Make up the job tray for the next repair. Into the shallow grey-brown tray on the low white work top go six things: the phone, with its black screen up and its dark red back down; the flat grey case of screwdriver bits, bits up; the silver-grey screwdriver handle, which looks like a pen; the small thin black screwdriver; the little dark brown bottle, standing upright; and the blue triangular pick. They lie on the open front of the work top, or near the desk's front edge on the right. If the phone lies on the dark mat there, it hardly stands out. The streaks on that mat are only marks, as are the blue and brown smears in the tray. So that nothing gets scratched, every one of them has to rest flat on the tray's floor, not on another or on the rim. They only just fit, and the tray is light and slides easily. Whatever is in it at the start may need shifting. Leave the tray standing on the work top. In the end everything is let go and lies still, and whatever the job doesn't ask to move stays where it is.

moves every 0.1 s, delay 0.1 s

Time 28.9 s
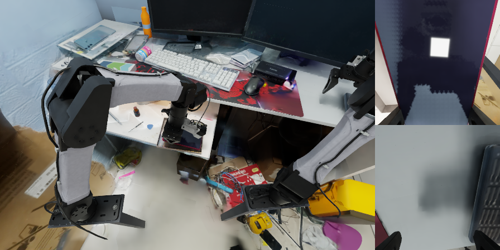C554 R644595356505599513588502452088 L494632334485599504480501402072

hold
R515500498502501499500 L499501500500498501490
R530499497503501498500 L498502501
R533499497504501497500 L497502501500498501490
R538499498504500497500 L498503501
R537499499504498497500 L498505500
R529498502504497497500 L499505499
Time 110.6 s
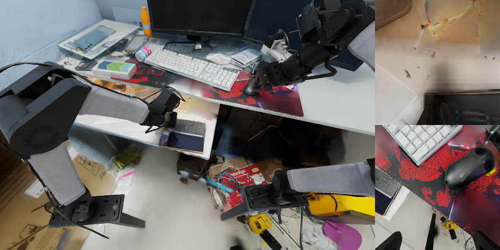C554 R568581352479588544594505535086 L483636362507580560599503484009

L500492499502500499500
L500486498503500499500
L499480497505500499500
L498473496507500498500
L491464496509501498500
L482460496511501498500
L469459499513502499511
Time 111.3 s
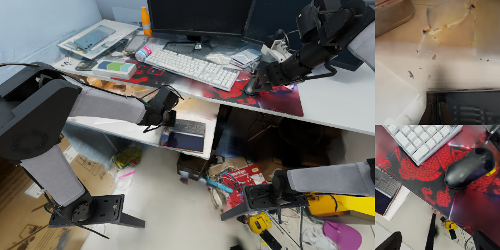C554 R568581352479588544594505535086 L482630360509577563599501484009

L459460504515503499511
L456464509514504499516
L461467512512506498510
L470471512511508498505
L471480513508510498513
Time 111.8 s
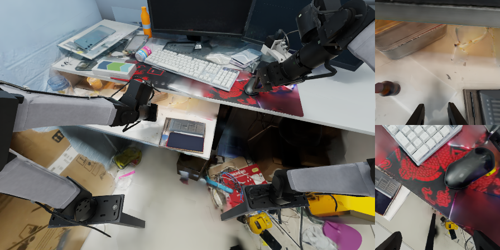C554 R568581352479588544594505535086 L462621363508571570599503486029

L473487514506511498513
L475490514504511499506
L488490508505510499500
L496495507503510499508
L498498508502509500508
